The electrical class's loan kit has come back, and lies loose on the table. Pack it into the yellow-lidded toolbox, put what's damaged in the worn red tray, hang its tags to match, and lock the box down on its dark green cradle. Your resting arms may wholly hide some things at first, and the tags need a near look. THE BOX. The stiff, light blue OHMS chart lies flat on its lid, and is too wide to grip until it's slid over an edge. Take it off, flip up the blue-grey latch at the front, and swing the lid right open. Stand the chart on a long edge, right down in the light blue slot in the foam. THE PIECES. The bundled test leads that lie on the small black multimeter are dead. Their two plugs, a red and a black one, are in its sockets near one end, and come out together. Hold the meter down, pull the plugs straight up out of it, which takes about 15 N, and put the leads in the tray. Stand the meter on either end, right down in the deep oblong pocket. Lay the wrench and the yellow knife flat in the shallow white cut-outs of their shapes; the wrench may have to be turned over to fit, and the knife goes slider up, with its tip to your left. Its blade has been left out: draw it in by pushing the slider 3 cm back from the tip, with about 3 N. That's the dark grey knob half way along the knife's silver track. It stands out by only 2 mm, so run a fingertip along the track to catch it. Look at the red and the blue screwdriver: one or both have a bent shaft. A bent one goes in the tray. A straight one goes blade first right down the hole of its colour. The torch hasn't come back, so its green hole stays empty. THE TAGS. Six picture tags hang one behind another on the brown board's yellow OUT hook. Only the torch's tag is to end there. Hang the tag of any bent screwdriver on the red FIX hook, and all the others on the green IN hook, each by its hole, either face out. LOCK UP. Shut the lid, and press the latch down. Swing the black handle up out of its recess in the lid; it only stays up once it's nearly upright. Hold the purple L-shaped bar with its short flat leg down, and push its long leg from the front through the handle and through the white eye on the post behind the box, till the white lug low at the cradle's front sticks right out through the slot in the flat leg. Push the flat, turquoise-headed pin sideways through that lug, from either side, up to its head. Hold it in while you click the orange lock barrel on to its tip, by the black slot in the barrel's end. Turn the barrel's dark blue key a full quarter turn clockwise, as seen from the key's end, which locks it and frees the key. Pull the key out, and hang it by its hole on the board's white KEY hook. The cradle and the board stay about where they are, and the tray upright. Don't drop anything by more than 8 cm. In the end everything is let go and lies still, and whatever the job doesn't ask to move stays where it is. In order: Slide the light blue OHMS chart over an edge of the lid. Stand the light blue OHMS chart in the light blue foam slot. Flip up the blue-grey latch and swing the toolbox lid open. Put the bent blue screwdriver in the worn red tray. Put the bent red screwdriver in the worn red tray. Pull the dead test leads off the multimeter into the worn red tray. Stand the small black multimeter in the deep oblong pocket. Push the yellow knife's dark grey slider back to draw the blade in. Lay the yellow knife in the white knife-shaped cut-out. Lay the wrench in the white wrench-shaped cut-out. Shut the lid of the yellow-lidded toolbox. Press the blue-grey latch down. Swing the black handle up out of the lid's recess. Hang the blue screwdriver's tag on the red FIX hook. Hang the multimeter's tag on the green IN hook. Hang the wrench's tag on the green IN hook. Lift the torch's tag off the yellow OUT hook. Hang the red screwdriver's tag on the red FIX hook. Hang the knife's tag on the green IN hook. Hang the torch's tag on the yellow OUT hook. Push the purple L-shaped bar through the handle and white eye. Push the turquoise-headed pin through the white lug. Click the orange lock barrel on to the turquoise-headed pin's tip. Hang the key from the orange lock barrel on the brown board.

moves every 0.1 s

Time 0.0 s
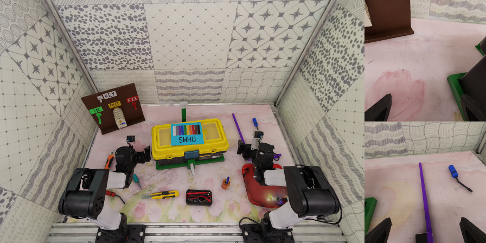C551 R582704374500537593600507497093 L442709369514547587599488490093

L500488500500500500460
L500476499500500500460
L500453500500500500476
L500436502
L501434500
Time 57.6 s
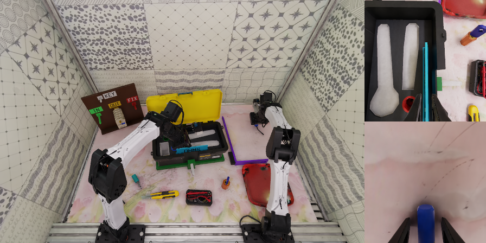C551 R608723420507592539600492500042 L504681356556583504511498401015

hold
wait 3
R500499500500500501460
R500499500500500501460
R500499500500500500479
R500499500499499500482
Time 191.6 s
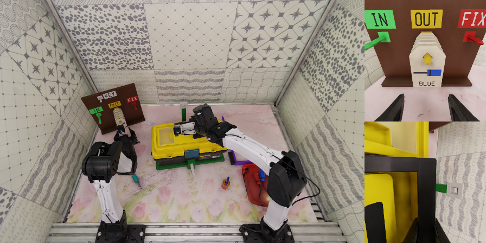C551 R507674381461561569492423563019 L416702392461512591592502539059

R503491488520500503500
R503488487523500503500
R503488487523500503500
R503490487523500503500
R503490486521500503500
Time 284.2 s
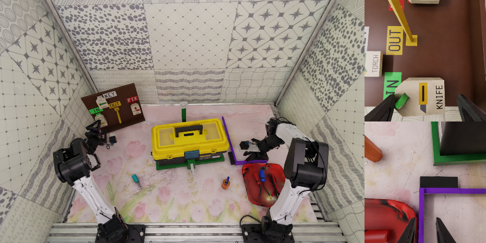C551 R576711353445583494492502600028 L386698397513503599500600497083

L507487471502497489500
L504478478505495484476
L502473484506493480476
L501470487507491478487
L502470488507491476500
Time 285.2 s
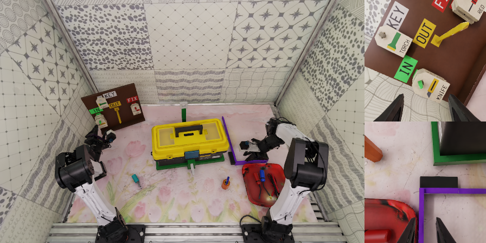C551 R576711353445583494492502600028 L390690387495497600549587505060

L501478496505490473500
L500481498504490473500
L499482500504490473500
L499483502504490472500
L499484504503489472500
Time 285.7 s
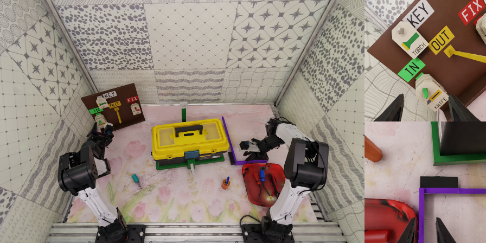C551 R576711353445583494492502600028 L393686389484497599573567514060

L499482507503489472500
L497479511504489473500
L496477514505489473500
L496480515505489473500
L497481515504489473500
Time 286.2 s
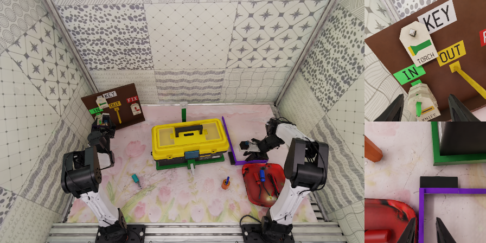C551 R576711353445583494492502600028 L395682396473503596588541524060

L498481515504489474500
L497483509504491481500
L496483506504492483500
L496484505503493484500
L497481506504494485500
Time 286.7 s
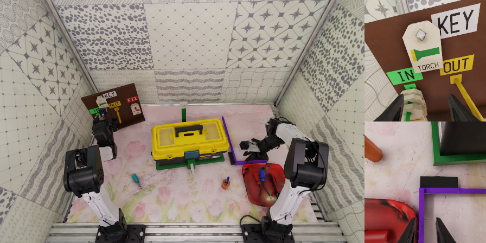C551 R576711353445583494492502600028 L395680402465510593593520532060

L499479506505495488500
L499480504505495489500
L499480504505496490500
L500480504505496490500
L500480504505496491500
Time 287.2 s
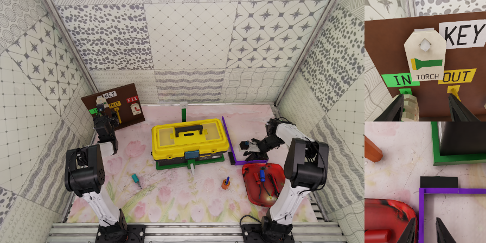C551 R576711353445583494492502600028 L396678405462514592593507537060

L500482502504497493500
L499483499504498496500
L498484498504498498500
L498483497504499499500
L499482498505499500500
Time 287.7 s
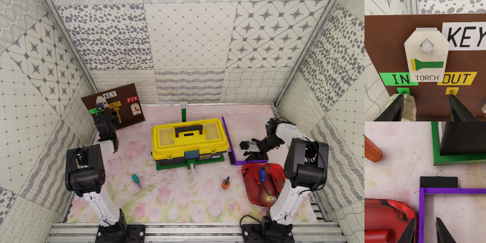C551 R576711353445583494492502600028 L396679406461516591592503539060

L499481498505500500500
L499481498505500501500
L499483499504500501500
L499490500
L499496500
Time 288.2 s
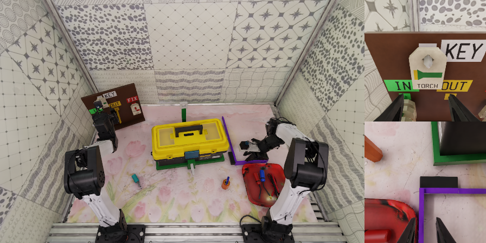C551 R576711353445583494492502600028 L396674405461513591592502539060

hold
hold
hold
hold
hold
L499502505
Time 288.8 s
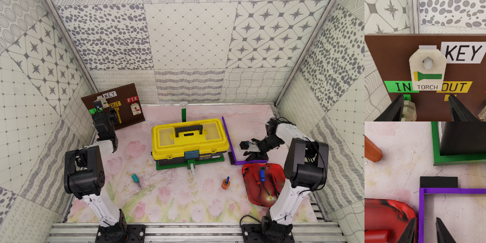C551 R576711353445583494492502600028 L396673405461512591592501539060

L497502509
L496501513
L496506513
L496515512496500499500
L496521511495500499500
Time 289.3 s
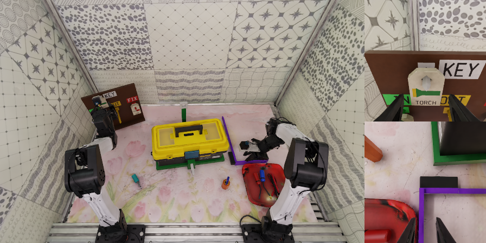C551 R576711353445583494492502600028 L395669409461508592592501539060

L496521512495500499500
L495519512495500499500
L495518510495500499500
L496518507495500499500
L497520504494500499500
